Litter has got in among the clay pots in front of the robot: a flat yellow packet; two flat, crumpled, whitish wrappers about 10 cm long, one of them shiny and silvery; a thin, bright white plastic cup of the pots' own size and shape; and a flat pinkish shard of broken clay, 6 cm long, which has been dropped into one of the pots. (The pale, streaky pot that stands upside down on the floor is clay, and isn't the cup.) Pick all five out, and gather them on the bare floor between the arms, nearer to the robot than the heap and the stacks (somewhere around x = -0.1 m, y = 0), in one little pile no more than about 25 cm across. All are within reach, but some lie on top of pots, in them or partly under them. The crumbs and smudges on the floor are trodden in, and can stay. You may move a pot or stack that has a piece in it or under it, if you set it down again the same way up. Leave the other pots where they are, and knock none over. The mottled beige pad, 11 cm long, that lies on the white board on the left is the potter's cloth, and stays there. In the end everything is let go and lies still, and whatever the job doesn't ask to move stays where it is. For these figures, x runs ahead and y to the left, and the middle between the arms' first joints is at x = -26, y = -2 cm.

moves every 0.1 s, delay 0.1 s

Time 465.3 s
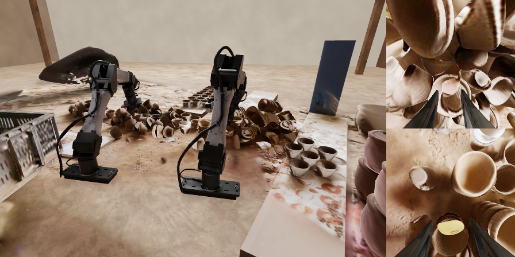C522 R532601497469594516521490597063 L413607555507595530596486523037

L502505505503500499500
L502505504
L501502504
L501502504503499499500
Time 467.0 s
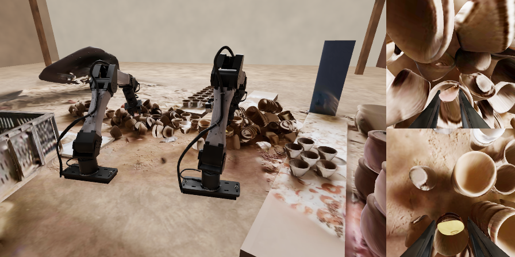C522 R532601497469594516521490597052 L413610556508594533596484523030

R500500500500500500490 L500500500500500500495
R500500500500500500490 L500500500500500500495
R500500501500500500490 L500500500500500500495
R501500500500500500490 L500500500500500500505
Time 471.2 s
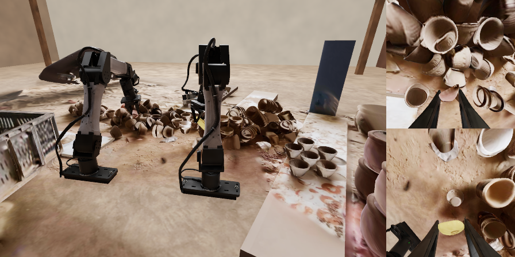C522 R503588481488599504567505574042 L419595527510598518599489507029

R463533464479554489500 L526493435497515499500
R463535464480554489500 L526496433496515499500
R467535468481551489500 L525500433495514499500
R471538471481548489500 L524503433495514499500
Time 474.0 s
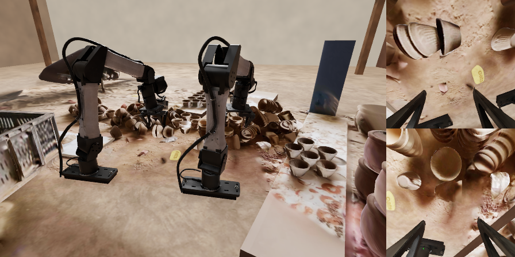C522 R546589471500599512600500503091 L454595485515599503588487455081

R575509513513483502500 L547490559515513501500
R575509514514484502500 L547493560515513501500
R565516517514485502500 L544497554515513501500
R555523518514486502500 L541500549514512501500
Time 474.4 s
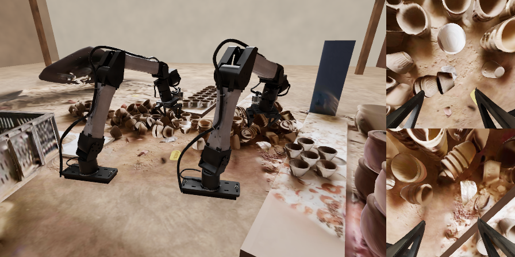C522 R573589474498597524599499512091 L470591508519597516582493443088

R534533520510488503500 L533511535510509502500
R520540521507492504500 L526521525506506502500
R507544520503495504500 L518524512504504502500
R500546518502497504500 L514520506503503501500
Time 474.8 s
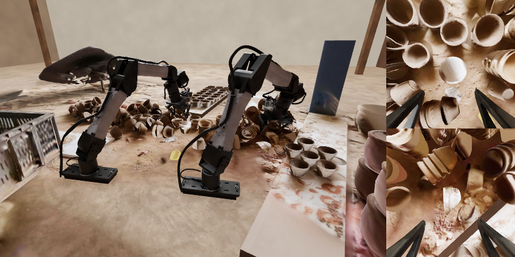C522 R589598480496594535598496522091 L481597524520595524577500436088

R494540514500498504500 L510508501503502501500
R488538508498498507500 L507503497
R487532501498499508500 L506502497
R490527498498500507500 L506501497
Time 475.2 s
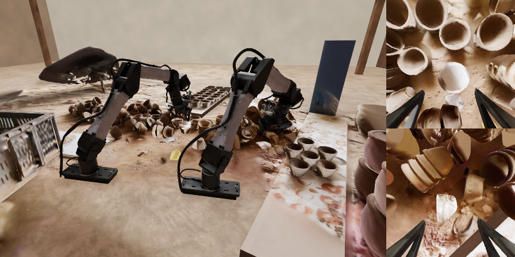C522 R591604486498593538597493524091 L482600526520595525576501435088

R491523497498500507500 L506501497
R491522497498500506500 L506502496
R491522497498500506500 L505502496
R491522497498500507500 L502503497
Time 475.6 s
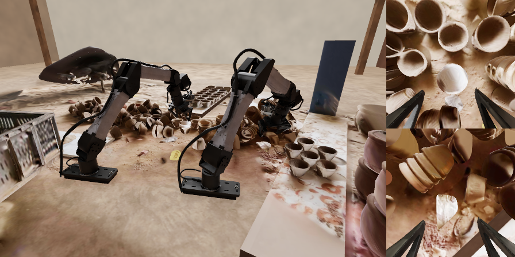C522 R591605486497593538597493524091 L484599526521594526576502435088

R492518498498500506500 L499503498
R495511499499500504500 L498503499
R497504499 L498503498
L499502499
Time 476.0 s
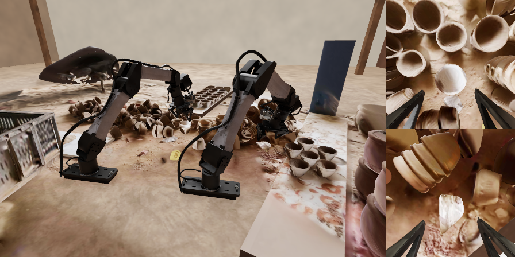C522 R589610485492593536597499524091 L484600525520594527575503434088

hold
hold
hold
R501508503500505499495 L502504502500500498500
R500516506500510499495 L505510504501500497500
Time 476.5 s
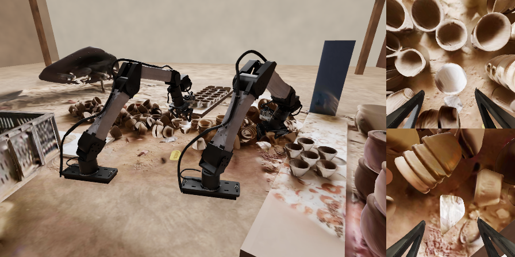C522 R589611485492593537597499524090 L484600526520594527575503434088

R497520506499512501495 L504514503501500497500
R496520505497513502500 L503515501
R499517504497510501500 L502512500500501498500
R500517502496506500500 L502510500
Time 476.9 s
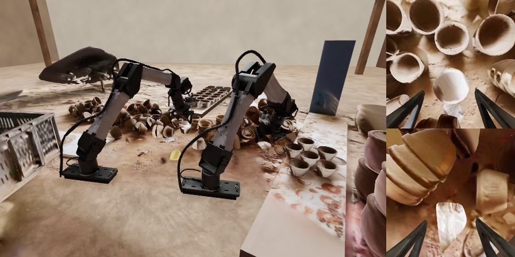C522 R588616489496592539599498514085 L486604527522593530575503434088

R501516501496504500500 L501511498
R502514501497502499500 L501507500500500498500
R502510500497501499500 L502506501
R501507498497501499500 L500506499
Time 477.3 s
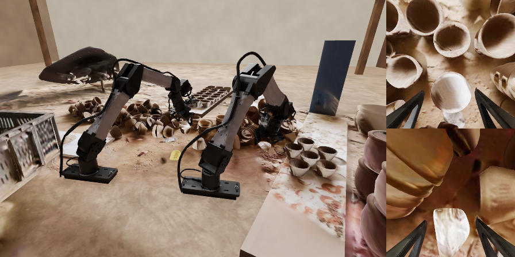C522 R588620490496592539599499511085 L486607528523592531575503434088

R501507497497501499500 L501502499
R500507497497501499500
R500507497497501499500 L501501499
R500507497496501499500
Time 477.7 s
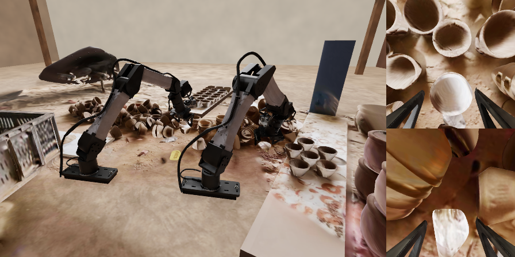C522 R588620491497592539599499510085 L486608528524592531575503434088

R500507496496500499500
R500507496497500499500
R500507496497500499500
R500507496496500499500
R500507496496500499495 L500501499500500499495
R500507497497500499495 L500501500500500499495
R499506496497500500490 L499500499500500500490
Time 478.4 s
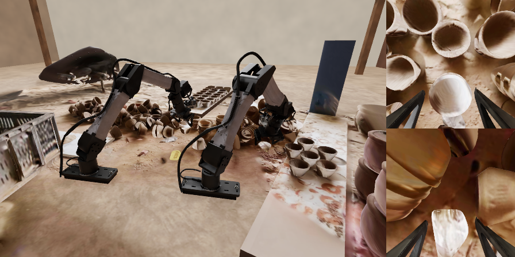C522 R588620491498592539599498510082 L487608528524592531575502434085

R498506497497500501490 L500498500500500500490
R498506497498500501490 L500498501500500500490
R499505498499500501490 L500498501500500500490
R499505498499500501490 L500497501500500500490
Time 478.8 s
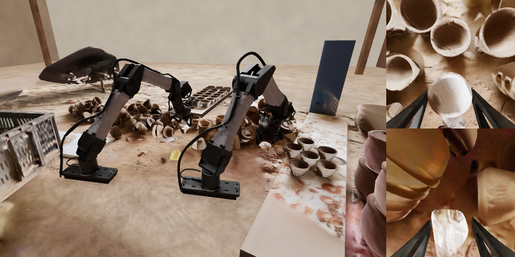C522 R589620491498592539599497510067 L487609528524592530575502434070

R499505498499500501490 L500498501500500500490
R499505497498500501490 L500497501501500499490
R499505497498500501490 L500497501501500499490
R499505498498500501495 L500498501500500500495
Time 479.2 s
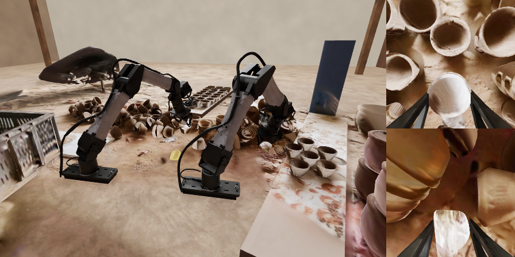C522 R589620491498592539599498510059 L486609527524592530575502434064

R499505497498500501495 L500498501500500500495
R499494494498500501495 L501488502501500499495
R500483491498500501505 L502478503501500499505
R501467488 L503465503
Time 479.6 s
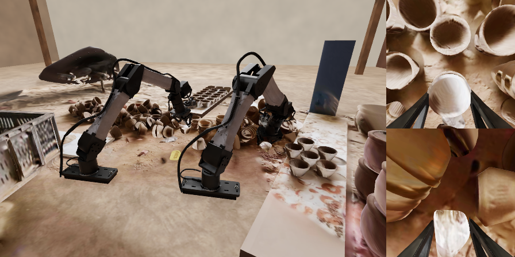C522 R588620490497593538599499511059 L486608527523593529575502434064

R505453487 L504456505502500498500
R511449492504501495500 L504461504502500498500
R519445501508501491500 L504467504503500498500
R522448507510500490500 L502482502
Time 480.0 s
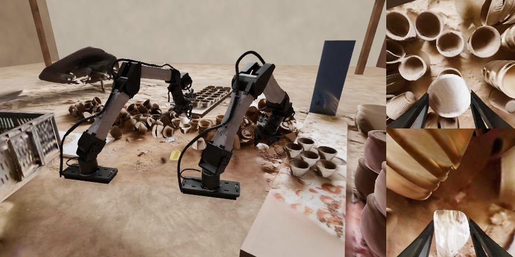C522 R583618484489595528599508510059 L486597527524593529575501434064

R520455508510500490500 L501491502
R518462508509500491500 L501495502
R516464507509500492500 L501495502
R515464507509500492500 L501495502
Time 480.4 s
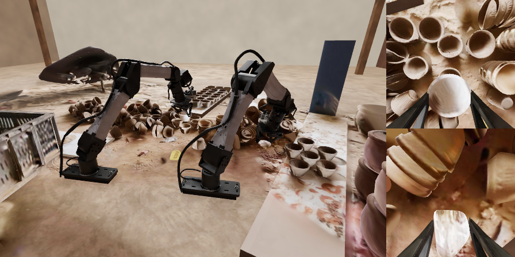C522 R584614484491595530599506510059 L487594527524592529575501434064

R515464507509500492500 L501495502
R513468507508500493500 L500497502
R508477506506500495500
R503490504503499499500
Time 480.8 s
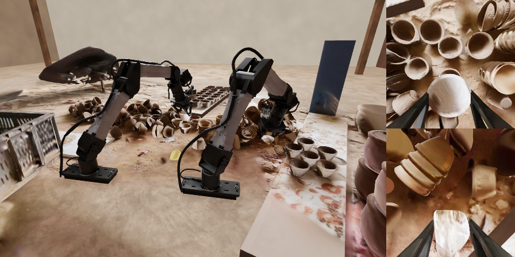C522 R588607485497594534599499510059 L487593528525592530575501434064

R500499502
R499501502
R498504500
R498504500
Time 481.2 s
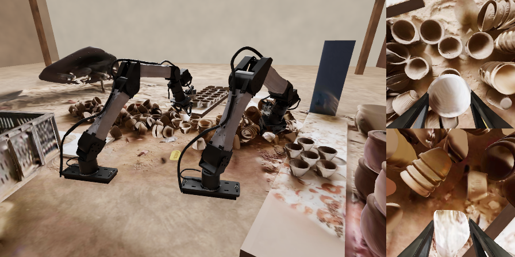C522 R588604486498593537599498511059 L487593528525592530575501434064

R499504500
R499504499
R499504499
R500504500
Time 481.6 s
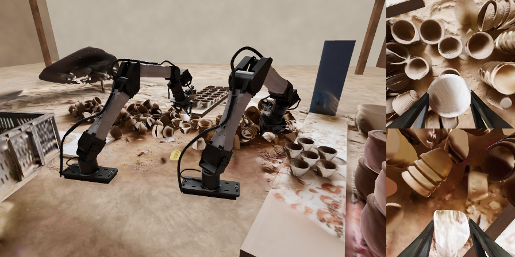C522 R588604486497593537599498511059 L487593528525592530575501434064

R500504500
R500503500
R500503500
R500503500
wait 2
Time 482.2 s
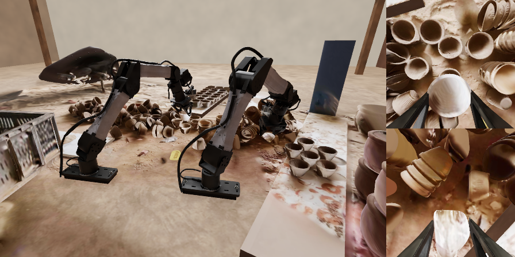C522 R588605486497593536599499511059 L487593528525592530575501434064

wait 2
R492495495 L495497490
R483489491500501500500 L490495481500498500500
R472483485 L479490462500496500500
R465474482501502499500 L474480449501494499500
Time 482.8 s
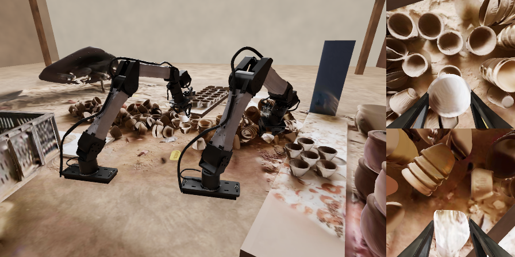C522 R586606484496593536599500511059 L484595524524593529576501435064

R461471482501503498500 L467476433502492499500
R457474483501503498500 L463479426502491499500
R455482482 L456491421501489500500
R456487481499503500500 L454501421501488501500
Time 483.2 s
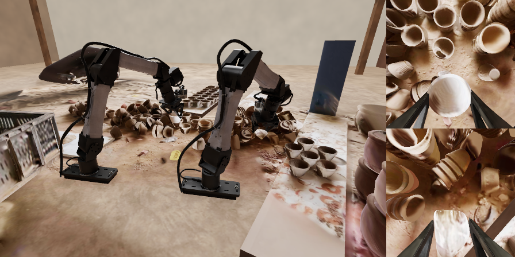C522 R577598479497593538600499510059 L476589506523592530578501438064

R456491481498504499500 L452509421501488501500
R456493480498504499500 L451513423501487501500
R456497480498504499500 L451514425501486501500
R457500481498505499500 L450516426501485501500
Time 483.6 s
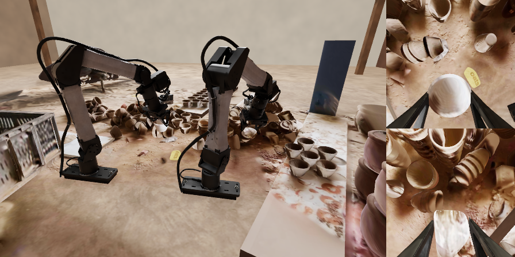C522 R561594474497592538600499509059 L460589474520592533583501445064

R457504482498505499500 L453518434501485501500
R458505482498505499500 L457519443502485501500
R459506481498505499500 L467530461502486501500
R459507482499506498500 L475542475502487501500
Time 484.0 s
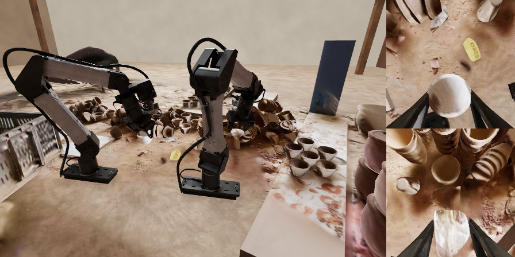C522 R546594469497593537600500509059 L447592450518592534587501450064

R460508482499506498500 L482547489502489502500
R461508481498507498500 L487544495502492502500
R463509481498508499500 L489534500502495502500
R463510481498508499500 L488529501502497504500
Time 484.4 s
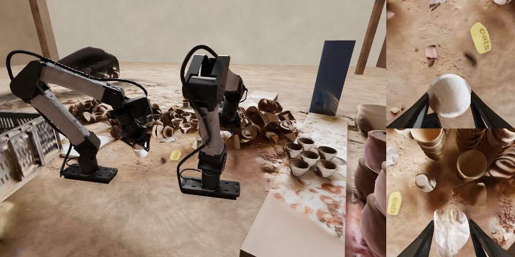C522 R531594465497592538600499509059 L444604444517592535590500457064

R464511480498509499500 L489520501502498504517
R465511480498509498500 L490514501502498504517
R466511480498510498500 L489499499502499503510
R468512480498511498500 L489487498502499503500
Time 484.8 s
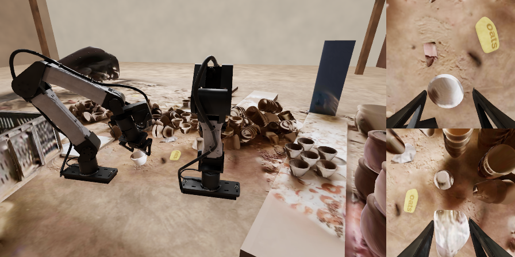C522 R515595461496592538599500510059 L443608444516592536591501458079

R470512480498512498500 L483476505503500501509
R471512481499512497500 L484468515505501497509
R472511482500513497500 L470471529506504497505
R474511483500513497500 L460477538507507498500
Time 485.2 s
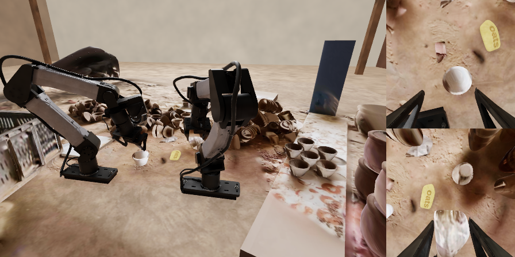C522 R500597456496593536599500511059 L437601446514592537592501461088

R475511485501514497500 L461483534506512500500
R475511486501514497500 L466489526505517502500
R474509488502513497500 L479495513502519504500
R473505491504513497500 L491496506501518503500
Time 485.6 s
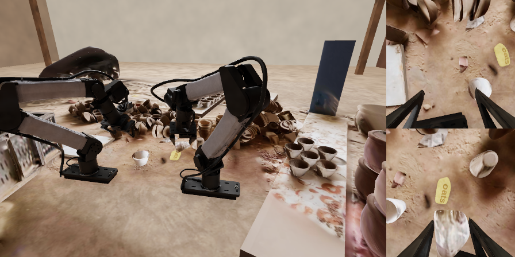C522 R488600450497594534600500509059 L424594458516588544594500466088

R469501495506513499500 L501498500500516501500
R467500497507512500500 L503499498500511500500
R473512499507511501500 L503500497499507500500
R478523502508509501500 L502500498499504500500
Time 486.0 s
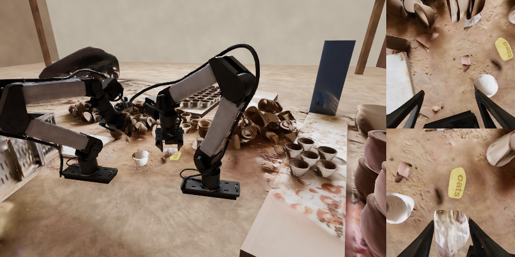C522 R475605445503595531600496504059 L421593460520588543589503454088

R490529504507508500500
R503534502505506497500
R511529501504505496500
R512522500504503496500
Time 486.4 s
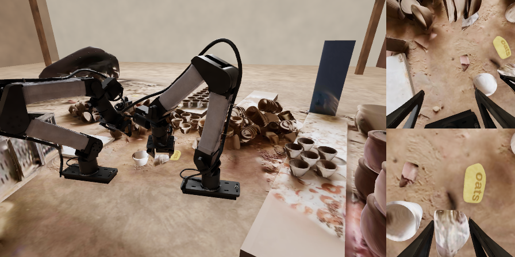C522 R468613445500594533600500499059 L421593460521588543587503452088

R512512500504502496514
R511506500504502496514
R510503501504502497508
R510503501504502497500
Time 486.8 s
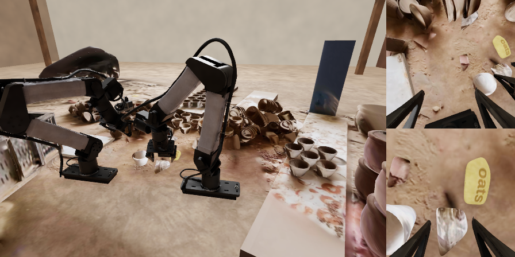C522 R468617445501594533600499498072 L421593460521588542587502451088

R510503501504501497500
R510503501504501497500
R508491499504501497500
R504478498503501499500
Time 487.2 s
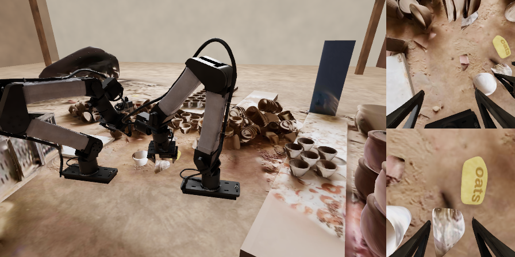C522 R470618445504594534600497497072 L421593460521588542587502451088

R498464504503498501500
R489452514503495504500
R484452534502484504500
R486458548499474502500
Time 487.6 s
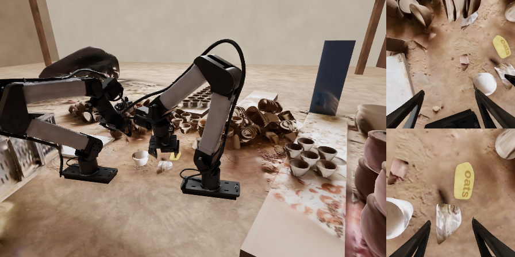C522 R472610445506594535600494499072 L421593460521588542587502451088

R488462561496461499520
R486463567493451497520
R485466572492443496510
R482468573492439497500
